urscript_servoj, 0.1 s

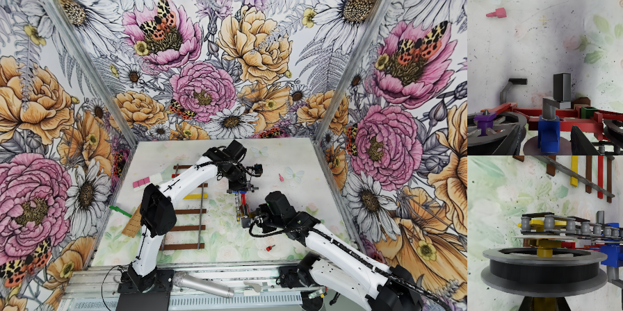R joints 37 56 33 -27 -11 -63, 203 -115 128, 41 53 -74, 85 8 52, 18. L joints -43 125 117 -62 21 42, 329 -84 162, 2 -49 -87, -100 -3 -1, 46. Camera -98 -26 885, 63 -1 -77, -3 -100 0
servoj([0.6396, 0.9714, 0.5767, -0.4670, -0.1928, -1.1023]) # right
rq_move(207) # right
servoj([-0.7520, 2.1753, 2.0502, -1.0763, 0.3589, 0.7312]) # left
rq_move(130) # left

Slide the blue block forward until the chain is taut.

servoj([0.6397, 0.9714, 0.5767, -0.4672, -0.1927, -1.0996]) # right
rq_move(255) # right
servoj([-0.7356, 2.1483, 2.1108, -1.1818, 0.3595, 0.7352]) # left
rq_move(128) # left
